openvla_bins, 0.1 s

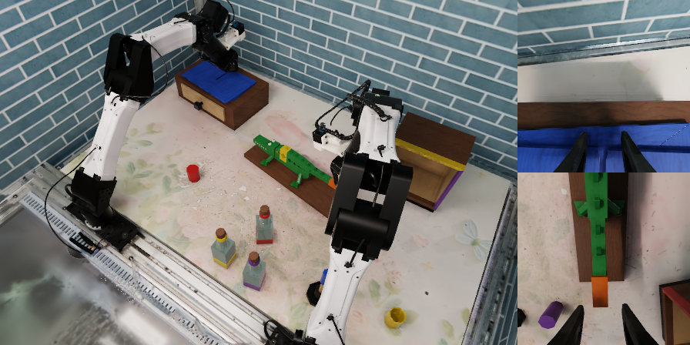R 206 13 875, -12 52 85, 69 -57 45, 40. L -90 -344 1169, 36 17 92, 76 52 -40, 36. Camera 817, 0 -62 -78

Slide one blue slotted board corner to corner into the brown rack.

128 128 128 128 128 128 108 129 128 132 129 128 127 99
